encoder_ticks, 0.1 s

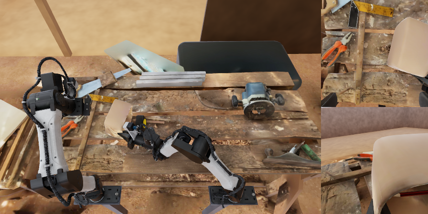R joints 60 137 69 67 -10 4, 273 225 96, 34 94 -1, 94 -34 -8, 5. L joints 14 77 98 -83 6 10, 278 361 310, 48 0 -88, 3 -100 1, 94. Camera -179 4 990, 56 2 -83, 0 -100 -2
2735,3602,2835,2808,1938,2096,5,2206,2926,3164,1105,2121,2165,94

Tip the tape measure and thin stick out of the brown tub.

2733,3601,2836,2831,1936,2091,0,2206,2926,3164,1105,2121,2165,94
